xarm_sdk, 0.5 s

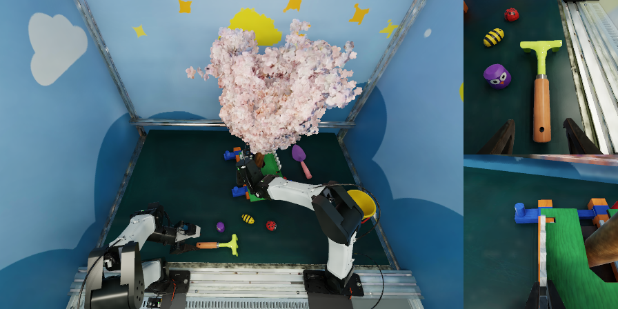R 420 1 103, 79 16 -59, 19 -98 -1, 6. L 122 185 62, 0 -83 -55, -100 -1 1, 48. Camera -126 62 870, 64 0 -77, 1 -100 1
right.set_servo_cartesian([420.5, 0.5, 103.1, -179.0, -53.6, 9.9])
right.set_gripper_position(56)
left.set_servo_cartesian([121.8, 184.7, 61.5, 179.4, -56.5, -89.0])
left.set_gripper_position(447)

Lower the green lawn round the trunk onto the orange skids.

right.set_servo_cartesian([437.7, 8.5, 79.9, -179.8, -51.1, 12.3])
right.set_gripper_position(0)
left.set_servo_cartesian([121.8, 184.6, 61.7, 179.4, -56.6, -89.0])
left.set_gripper_position(454)
